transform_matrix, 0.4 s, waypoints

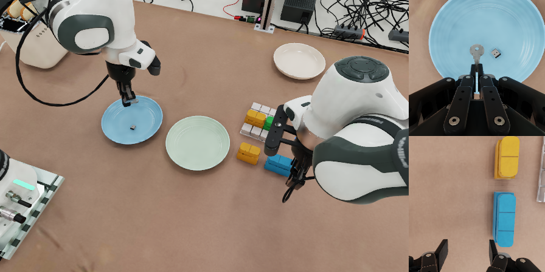R 243 -200 107, 0 0 -100, 99 -10 0, 58. L 336 325 91, -12 11 -99, -70 -72 1, 5. Camera -98 -70 719, 52 17 -84, 31 -95 0
right matrix: 0.100 0.995 -0.005 0.243 0.995 -0.100 -0.002 -0.200 -0.002 -0.004 -1.000 0.107; gripper: 0.058
left matrix: 0.707 -0.698 -0.117 0.336 -0.690 -0.716 0.105 0.325 -0.157 0.007 -0.987 0.091; gripper: 0.005

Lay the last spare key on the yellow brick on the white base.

left matrix: 0.599 -0.794 -0.103 0.349 -0.783 -0.608 0.130 0.253 -0.165 0.003 -0.986 0.084; gripper: 0.000
